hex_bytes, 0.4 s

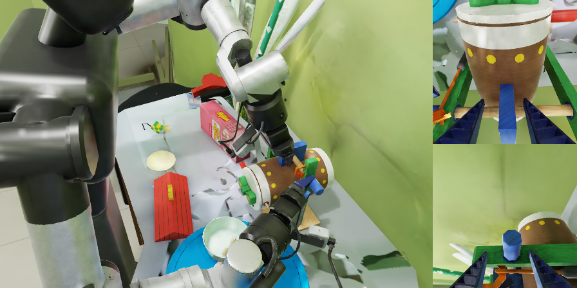R 227 633 554, 70 0 72, 0 100 0, 56. L 176 632 654, 30 95 10, -33 0 94, 52. Camera 851, 0 67 75, 100 0 0

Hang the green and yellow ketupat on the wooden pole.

83A7B56E88008008007637F27FA7008008008007FC
